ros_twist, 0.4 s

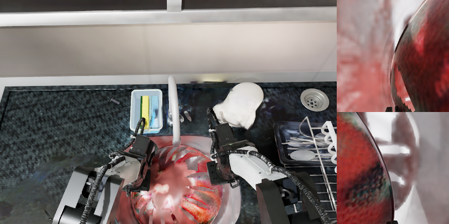R 369 -145 -34, 8 -1 -100, 15 -99 2, 0. L 365 138 -83, 9 13 -99, -6 -99 -14, 3. Camera 77 19 912, 49 0 -87, -2 -100 -1

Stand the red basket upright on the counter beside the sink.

right_twist: {linear: {x: 0.025, y: 0.003, z: -0.009}, angular: {x: -0.07, y: 0.05, z: 0.15}}
right_gripper: {position: 0.000}
left_twist: {linear: {x: -0.001, y: 0.001, z: -0.001}, angular: {x: 0.00, y: 0.00, z: 0.01}}
left_gripper: {position: 0.004}
